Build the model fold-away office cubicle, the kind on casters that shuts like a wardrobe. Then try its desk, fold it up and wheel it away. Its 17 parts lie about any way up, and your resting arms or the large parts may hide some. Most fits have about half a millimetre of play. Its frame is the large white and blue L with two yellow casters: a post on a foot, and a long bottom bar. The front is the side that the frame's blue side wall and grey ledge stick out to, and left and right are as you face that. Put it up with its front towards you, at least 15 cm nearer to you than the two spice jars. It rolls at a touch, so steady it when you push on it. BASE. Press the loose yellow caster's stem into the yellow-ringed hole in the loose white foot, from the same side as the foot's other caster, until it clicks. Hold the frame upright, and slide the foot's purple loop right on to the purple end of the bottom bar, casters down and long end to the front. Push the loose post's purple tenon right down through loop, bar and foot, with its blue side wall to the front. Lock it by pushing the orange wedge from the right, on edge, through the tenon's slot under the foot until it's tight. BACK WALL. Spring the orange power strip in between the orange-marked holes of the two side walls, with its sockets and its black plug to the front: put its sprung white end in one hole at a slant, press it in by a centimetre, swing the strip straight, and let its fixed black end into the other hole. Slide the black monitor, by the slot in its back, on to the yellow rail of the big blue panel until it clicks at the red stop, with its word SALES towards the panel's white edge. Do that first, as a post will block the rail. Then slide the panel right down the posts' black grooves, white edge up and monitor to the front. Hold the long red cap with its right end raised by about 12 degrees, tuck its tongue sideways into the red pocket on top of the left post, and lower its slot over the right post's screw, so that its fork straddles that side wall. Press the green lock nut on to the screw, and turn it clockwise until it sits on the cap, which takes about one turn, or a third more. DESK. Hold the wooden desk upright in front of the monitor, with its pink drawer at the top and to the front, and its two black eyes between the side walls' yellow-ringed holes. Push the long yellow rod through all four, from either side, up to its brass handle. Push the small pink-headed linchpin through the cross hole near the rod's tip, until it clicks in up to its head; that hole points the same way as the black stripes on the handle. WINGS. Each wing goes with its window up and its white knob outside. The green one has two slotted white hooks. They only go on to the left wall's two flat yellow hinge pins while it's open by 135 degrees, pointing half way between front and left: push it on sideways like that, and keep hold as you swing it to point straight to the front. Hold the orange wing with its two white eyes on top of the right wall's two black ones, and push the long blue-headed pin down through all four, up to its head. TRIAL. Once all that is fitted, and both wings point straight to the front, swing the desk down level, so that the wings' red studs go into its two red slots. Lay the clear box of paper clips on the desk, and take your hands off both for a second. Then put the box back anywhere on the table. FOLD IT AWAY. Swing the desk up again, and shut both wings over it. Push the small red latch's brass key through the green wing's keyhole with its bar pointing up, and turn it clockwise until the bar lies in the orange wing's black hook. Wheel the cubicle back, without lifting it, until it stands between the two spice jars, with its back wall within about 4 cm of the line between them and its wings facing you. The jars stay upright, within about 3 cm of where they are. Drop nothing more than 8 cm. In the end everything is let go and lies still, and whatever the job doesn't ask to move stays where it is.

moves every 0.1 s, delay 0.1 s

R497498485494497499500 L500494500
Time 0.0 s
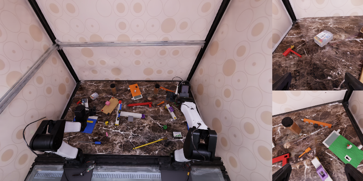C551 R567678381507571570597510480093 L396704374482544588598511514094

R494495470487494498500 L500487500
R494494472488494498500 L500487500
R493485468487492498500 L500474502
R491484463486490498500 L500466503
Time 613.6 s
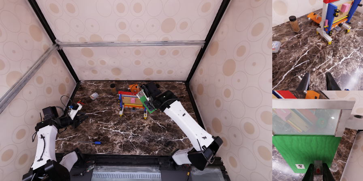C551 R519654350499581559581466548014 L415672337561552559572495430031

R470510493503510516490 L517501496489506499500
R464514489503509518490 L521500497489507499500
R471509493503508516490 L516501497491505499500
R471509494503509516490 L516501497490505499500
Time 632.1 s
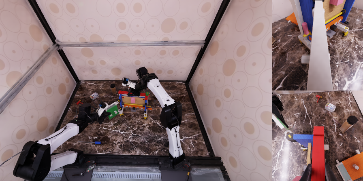C551 R480669380430571507510500599020 L447690351567550554563499422008

L502498502
L502498502
L502498502
L502498502
L500500500
R498500498
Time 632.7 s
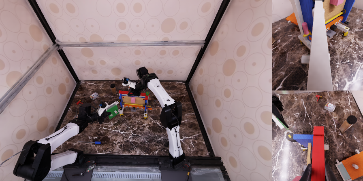C551 R480669380430571507511500599020 L447690351567550554563499423008

R498500498
R498500498
R498500498 L500500500
R498500498 L501499500
R498500498 L501498501
R499500499 L501498501
L501497501
R499500498 L502497501
L502496501
L502496502502501499493
L502495502
L502494502
L502494502
L502493502
L502493502
L502492502
L502491502
L502491502
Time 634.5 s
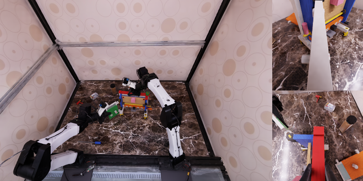C551 R480669380430571508511500599020 L447690351567550554563499423008

L502491502
L502491502
L502491502
L502491502
L502491502
L502491502
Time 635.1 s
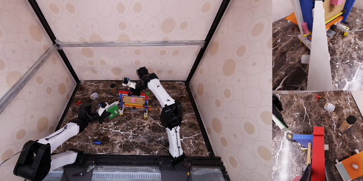C551 R480669380430571508511500599020 L447690351567551554563499423008

L502492503
L502492503503501499493
L500494501502500499493
L499497499501500500493
L497498498
L495499496
L492498495
L491498494502502500493
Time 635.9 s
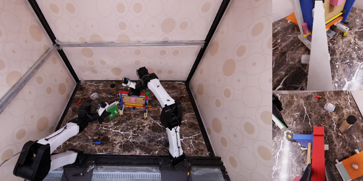C551 R480669380430571507510500599020 L447689351568550554563499422008

L491501494
R501500502 L494502495
R501500503 L499504495
R501500503 L500506496
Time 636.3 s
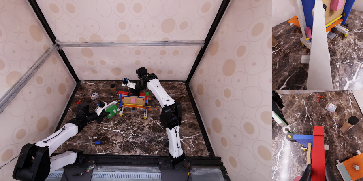C551 R480669379430571507510500600020 L446688351568548555563501422008

R501500503 L501507497
R501500503 L501507499
R501500503 L502506500
R501500503 L502506500
R501500502 L502506499
L501506498
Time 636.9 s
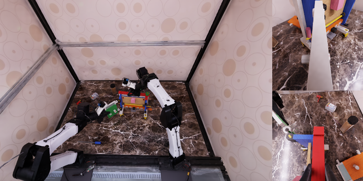C551 R480669379430571507510500600020 L446688352568548555562501422008

L501506498
L501506498
L501506498
L501506498
L501506498
L501505498
L500504498
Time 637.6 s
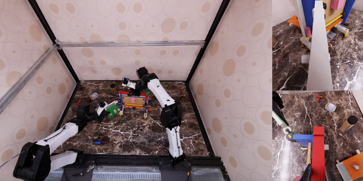C551 R480669379430571507510500599020 L446688352568549555562501422008

L500504498
L500504498
L500504498
L500504498
L500503498
L500503498
L498501497
L496499496
L495499495
L494500493
L494502490
L494504488
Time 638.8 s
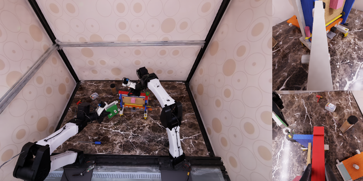C551 R480669379430571507510501599020 L446688351569548554562501421008

L494504490
L495503494
L495501496
L495501496
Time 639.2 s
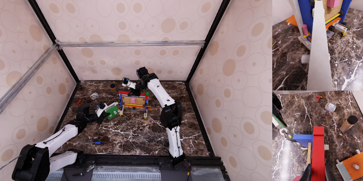C551 R480669379430571507510501599020 L446689349569548554562501421008

L495501496
L495501496
L495502497
L496503498
L498503498
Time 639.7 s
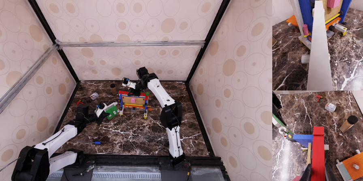C551 R480669379430571507510501599020 L445689349568549554562501421008

L499502498
hold
hold
hold
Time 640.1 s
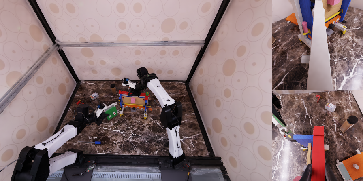C551 R480669379430571507510501599020 L445689348568550554562500421008

hold
L501500502
L501500503
L502500504
L502500505
L503499506
L503499506
L503497506
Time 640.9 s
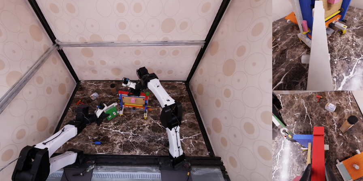C551 R480669379430571507510501599020 L445690348568550553562499421008

L503496507
L503495507
L502495507
L502495507
L502494506
